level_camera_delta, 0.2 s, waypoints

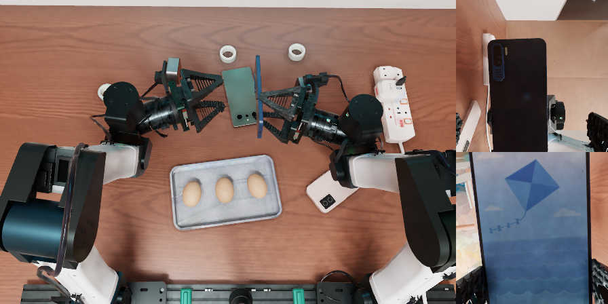R 77 611 301, -95 3 32, 1 100 -5, 75. L -14 602 325, 93 1 36, 1 -100 2, 95. Camera 785, 1 95 32, 100 -1 0

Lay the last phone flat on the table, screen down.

R500490500504501500495 L500500500500500500501
